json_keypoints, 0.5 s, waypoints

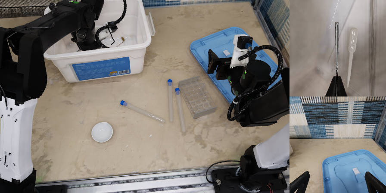R 368 -305 126, 99 4 -12, 3 -100 -3, 94. L 503 155 51, 39 18 -90, -80 -42 -43, 3. Camera -119 -1 714, 51 -5 -86, -9 -100 0
{"right": {"points": [249.3, -309.2, 140.5, 366.3, -247.6, 127.6, 370.3, -361.5, 124.0]}, "left": {"points": [457.2, 133.2, 160.0, 494.4, 150.2, 46.6, 512.5, 159.7, 56.2]}}

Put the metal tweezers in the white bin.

{"right": {"points": [249.4, -309.2, 140.7, 366.5, -247.7, 128.0, 370.4, -361.6, 124.4]}, "left": {"points": [460.9, 134.5, 139.6, 497.4, 152.3, 26.3, 513.5, 160.8, 34.6]}}
